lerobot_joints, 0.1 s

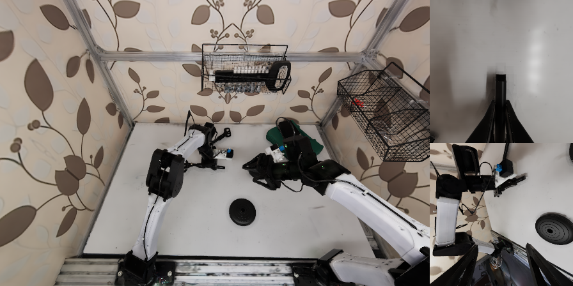R joints 26 76 62 -32 -33 61, 277 -62 226, 27 76 -60, -22 -56 -80, 76. L joints -23 141 121 -68 20 68, 431 70 25, -9 -32 -94, -100 4 8, 16. Camera -55 62 802, 63 1 -77, 1 -100 0
{"right_j1.pos": 26.5, "right_j2.pos": 76.3, "right_j3.pos": 62.2, "right_j4.pos": -32.5, "right_j5.pos": -33.2, "right_j6.pos": 61.0, "right_grip.pos": 82, "left_j1.pos": -22.9, "left_j2.pos": 140.8, "left_j3.pos": 120.5, "left_j4.pos": -67.9, "left_j5.pos": 19.9, "left_j6.pos": 68.5, "left_grip.pos": 17}

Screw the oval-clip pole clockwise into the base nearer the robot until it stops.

{"right_j1.pos": 26.5, "right_j2.pos": 76.3, "right_j3.pos": 62.2, "right_j4.pos": -32.5, "right_j5.pos": -33.2, "right_j6.pos": 61.0, "right_grip.pos": 82, "left_j1.pos": -24.1, "left_j2.pos": 132.8, "left_j3.pos": 119.2, "left_j4.pos": -71.4, "left_j5.pos": 16.7, "left_j6.pos": 53.2, "left_grip.pos": 0}
